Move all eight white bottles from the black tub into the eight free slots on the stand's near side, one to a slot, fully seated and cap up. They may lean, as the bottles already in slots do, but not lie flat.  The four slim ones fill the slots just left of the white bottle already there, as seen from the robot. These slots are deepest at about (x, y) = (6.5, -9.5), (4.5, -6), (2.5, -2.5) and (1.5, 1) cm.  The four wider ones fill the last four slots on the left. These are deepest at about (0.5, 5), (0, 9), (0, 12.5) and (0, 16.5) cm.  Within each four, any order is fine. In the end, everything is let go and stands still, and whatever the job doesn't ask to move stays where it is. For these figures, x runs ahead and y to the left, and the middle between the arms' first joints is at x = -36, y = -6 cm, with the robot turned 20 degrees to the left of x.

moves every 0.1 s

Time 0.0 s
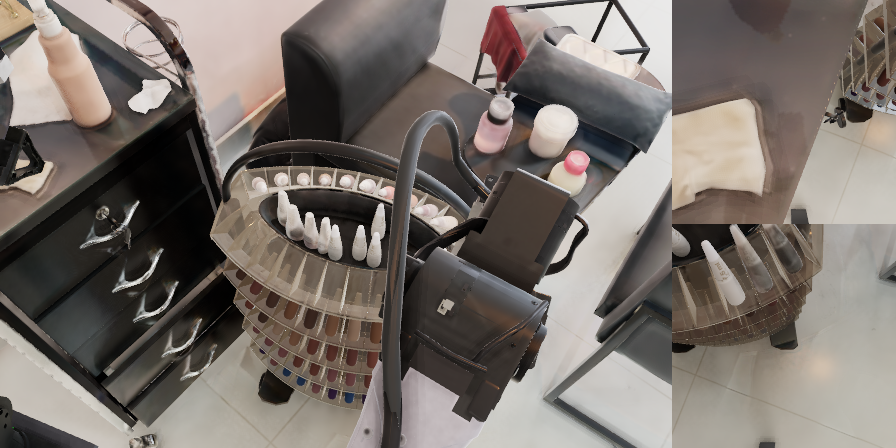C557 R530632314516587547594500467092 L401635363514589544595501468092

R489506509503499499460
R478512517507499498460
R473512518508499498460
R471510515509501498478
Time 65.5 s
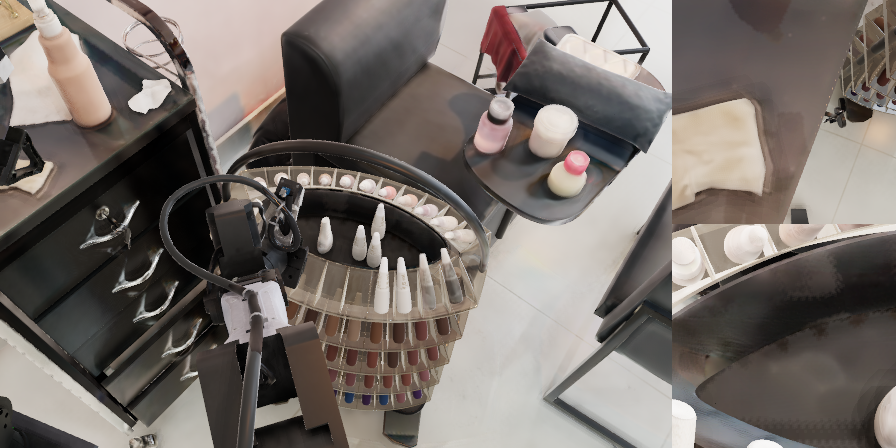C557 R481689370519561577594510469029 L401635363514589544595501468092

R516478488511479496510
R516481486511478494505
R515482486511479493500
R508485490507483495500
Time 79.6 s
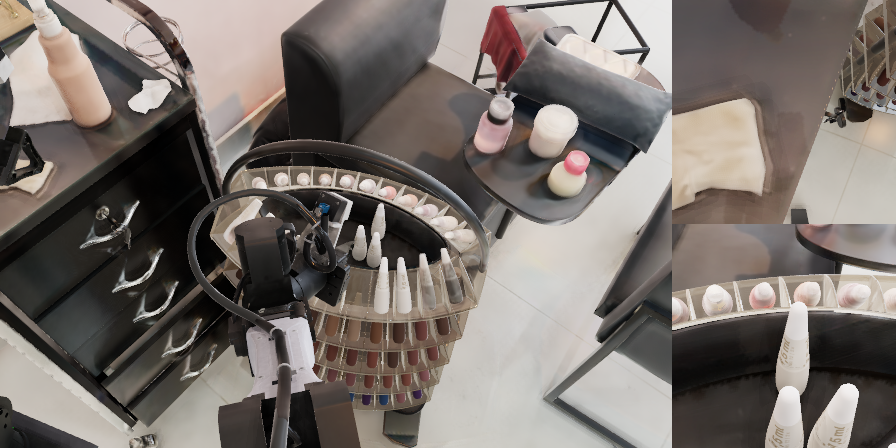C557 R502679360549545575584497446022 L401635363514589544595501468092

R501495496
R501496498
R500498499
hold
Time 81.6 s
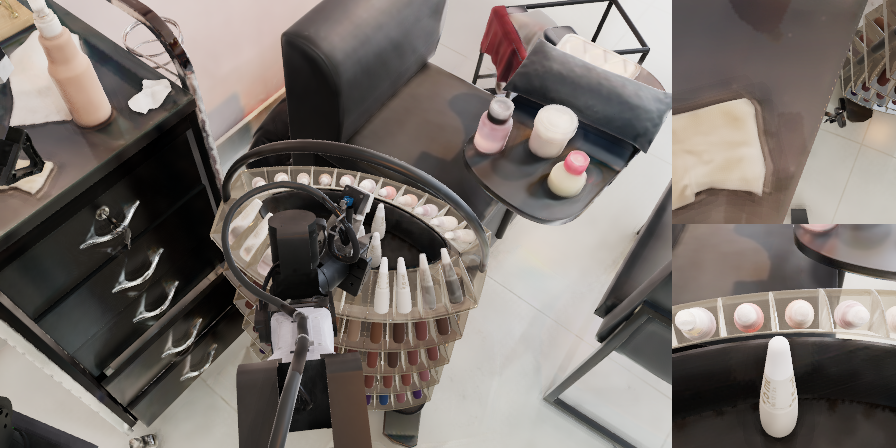C557 R509682366548545575585499447022 L401635363514589544595501468092

R499500510
R499501509
R499501509
R499501506
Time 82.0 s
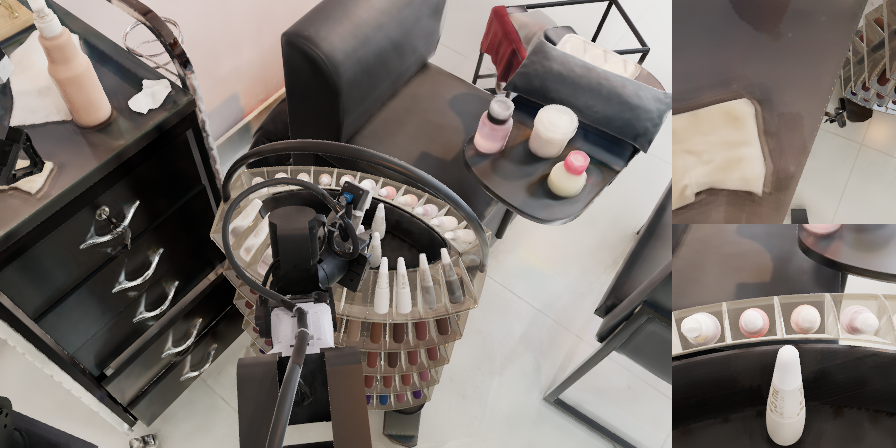C557 R509683368547545576585499447022 L401635363514589544595501468092

R499500503
R499500502
hold
hold
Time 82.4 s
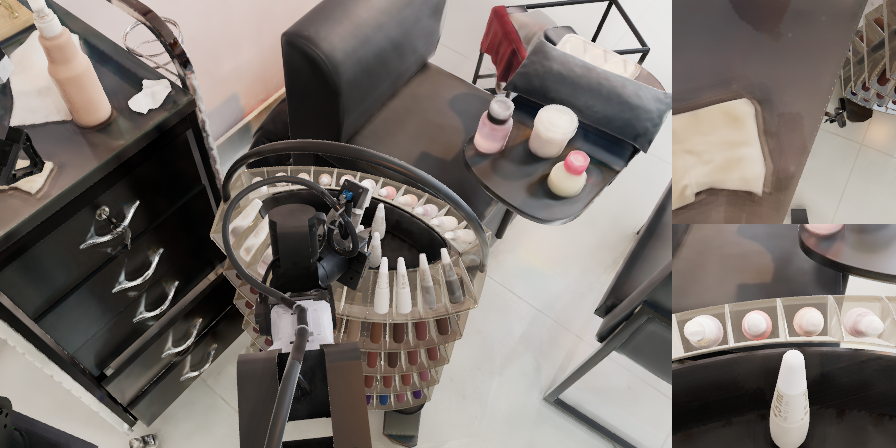C557 R509683369547545576585499447022 L401635363514589544595501468092

hold
R501502503
R503504506
R504507506
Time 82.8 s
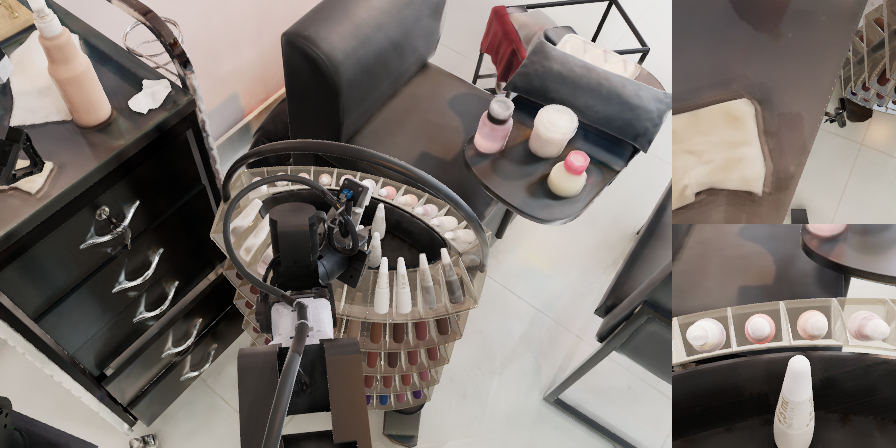C557 R509683370547545576585500447022 L401635363514589544595501468092

R504509505
R503509504
R503507503
R503506502
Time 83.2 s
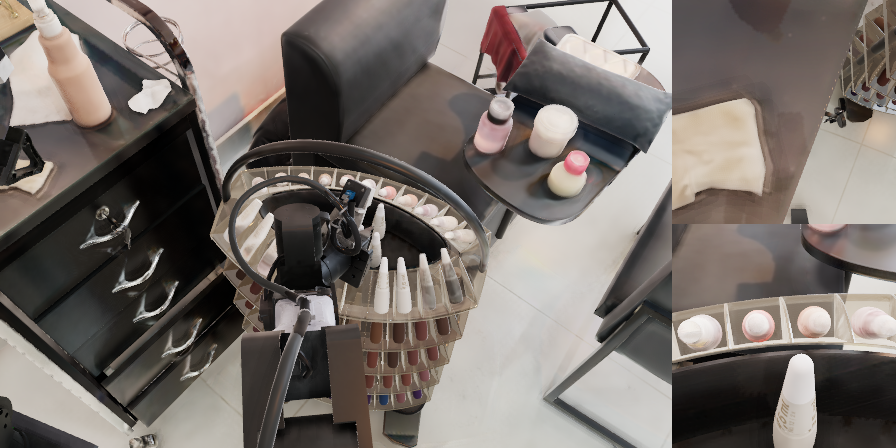C557 R510686371547545576585500447022 L401635363514589544595501468092

R503507502
R502506501
R501504500
hold
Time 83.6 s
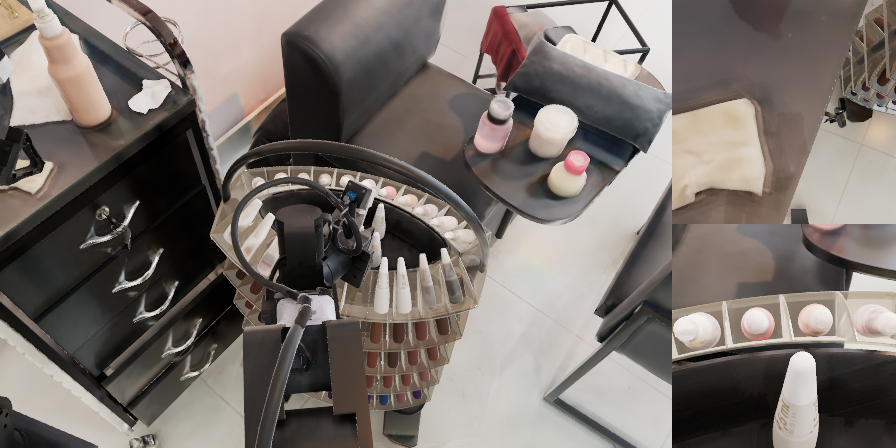C557 R510687372547545576585500447022 L401635363514589544595501468092

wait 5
R501501499500500501495
R500501499500500501495
R500501499500500500492
R500501499500500500493
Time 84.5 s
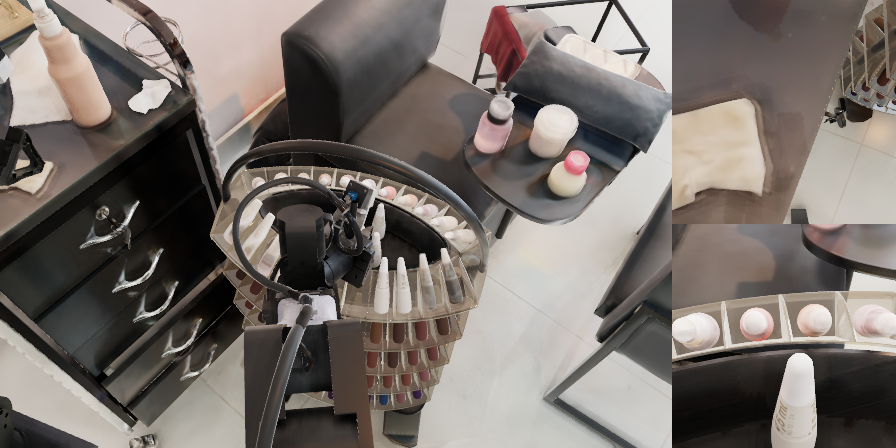C557 R510687372547545576585500447014 L401635363514589544595501468092

R500501499500500500494
R500501499500500500495
R500501499500500500495
R500501499500500500495
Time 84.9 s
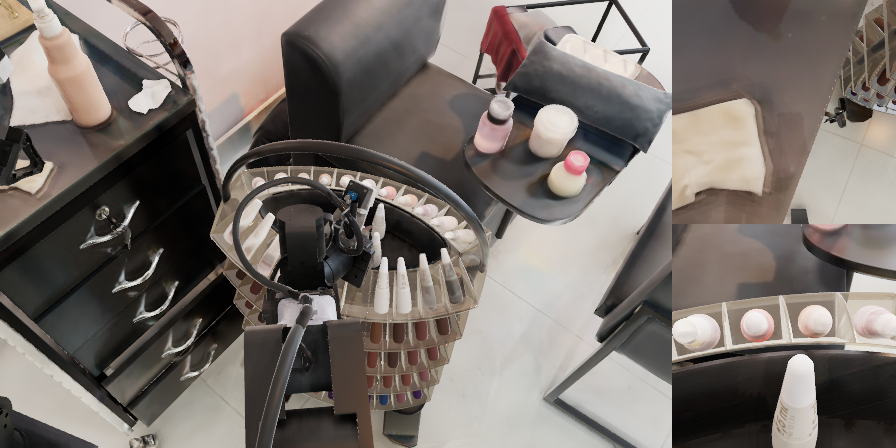C557 R510687372547545576585500447013 L401635363514589544595501468092

R500501499500500500506
hold
R500502499
R500502498
R500502498
R500502498
R500502498
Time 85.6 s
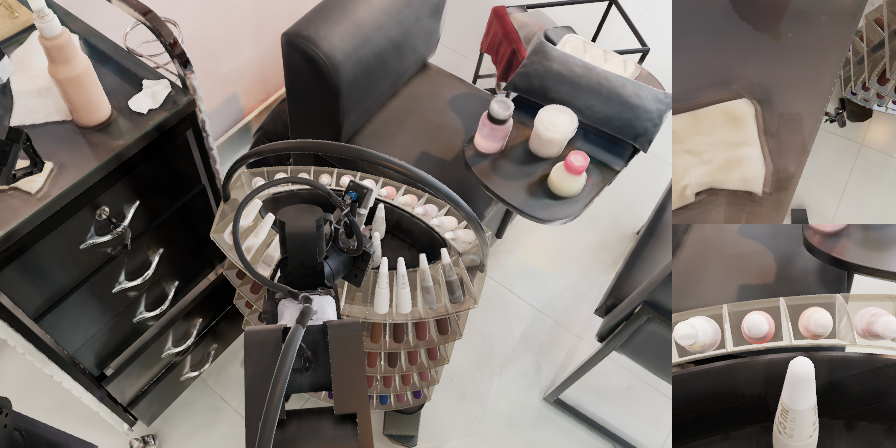C557 R510687372547545576585500447013 L401635363514589544595501468092

R500502499
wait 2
R499496499
R497491498502500501500
R495483497505499502500
R492475496507498503500
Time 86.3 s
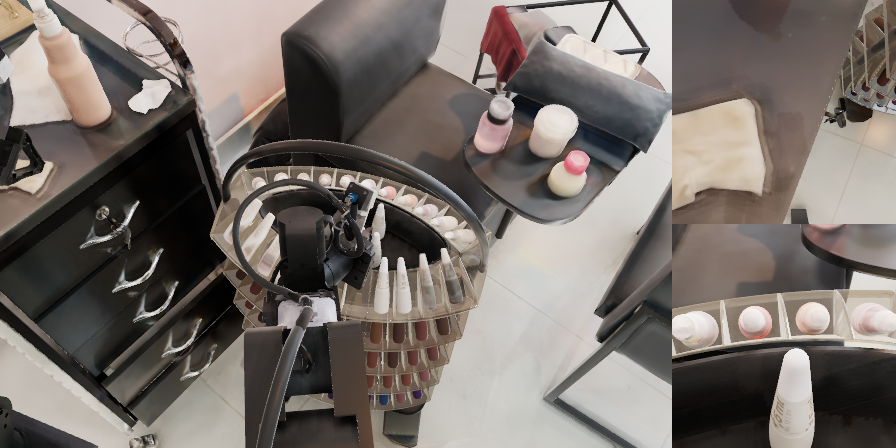C557 R510687371547545576585500447013 L401635363514589544595501468092

R489463496511498504500
R485453497514497506500
R479449495511496510500
R475450492507495513500
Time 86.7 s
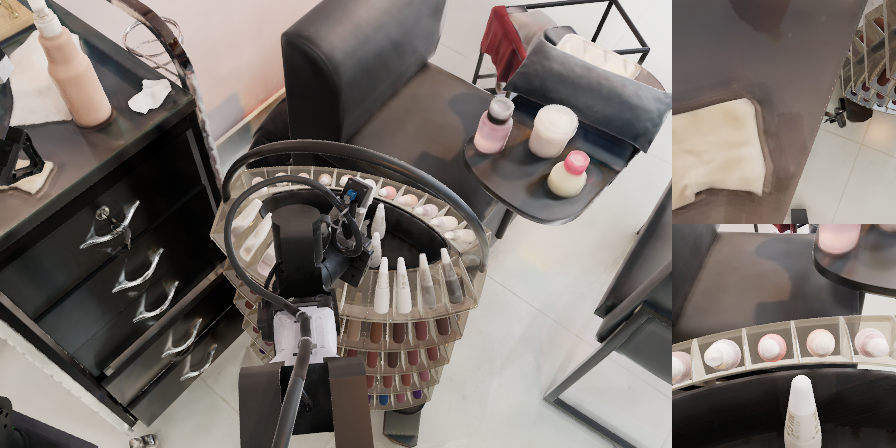C557 R508678368543543579586507449013 L401635363514589544595501468092

R475459492501496516500
R475462497498496518500
R475469500496496518500
R475474500494496518500
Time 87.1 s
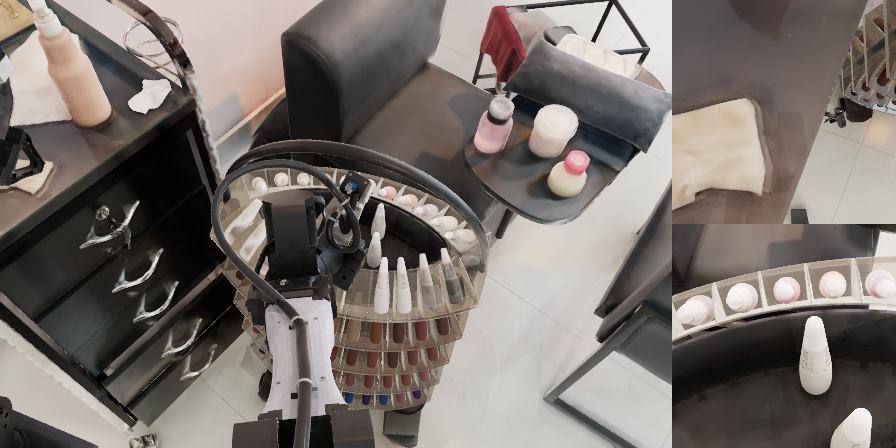C557 R503675363535560572586511450013 L401635363514589544595501468092

R475483499491496516500
R476489499490495514500
R477499500489495511500
R477511500486494508500
